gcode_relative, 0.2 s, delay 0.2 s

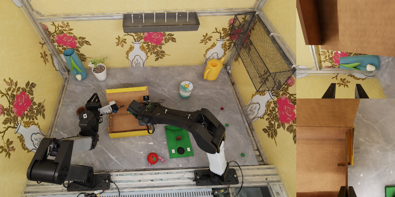R 302 5 74, 44 -4 -90, 5 -100 7, 2. L 382 277 186, 100 4 -3, -3 5 -100, 23. Camera -122 11 919, 55 0 -84, -3 -100 -2

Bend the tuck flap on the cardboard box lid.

T1 G91 G1 X0.0 Y0.0 Z0.0 A0.0 B0.0 C0.0 S0.0
T2 G91 G1 X-0.2 Y0.4 Z0.8 A-0.2 B-0.3 C0.1 S24.2
